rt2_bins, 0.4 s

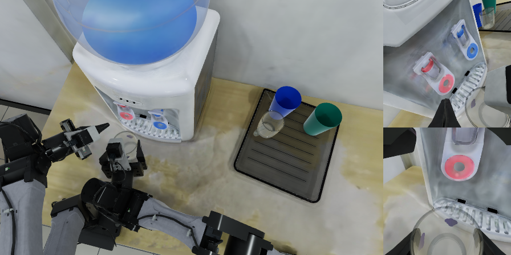R 218 248 94, 92 28 -27, 29 -96 1, 72. L 232 288 192, 73 -61 -32, -67 -56 -48, 0. Camera 58 14 806, 34 8 -94, 22 -97 0

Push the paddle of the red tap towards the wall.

0 152 130 128 129 126 128 110 130 134 109 119 128 118 255
